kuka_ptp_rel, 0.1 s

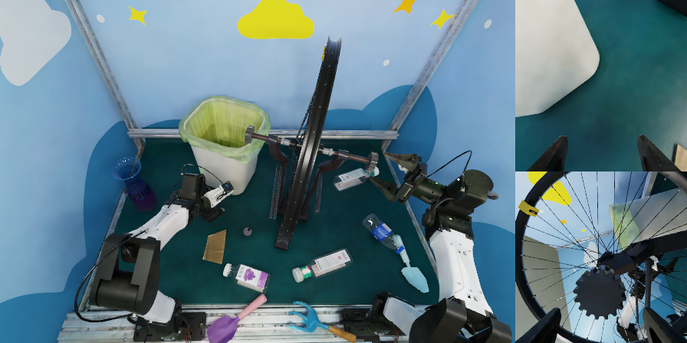R joints -25 63 51 21 -81 115, 304 -268 365, 58 81 0, -24 17 -96, 75. L joints -10 88 49 -13 16 45, 371 194 82, 53 -36 -77, -79 -54 -29, 62. Camera -101 86 870, 61 -4 -79, -3 -100 3

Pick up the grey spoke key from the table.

R: GRIP(76.3)
L: PTP_REL {A1 -1.34, A2 1.73, A3 2.97, A4 -4.07, A5 0.06, A6 4.35}
L: GRIP(56.5)
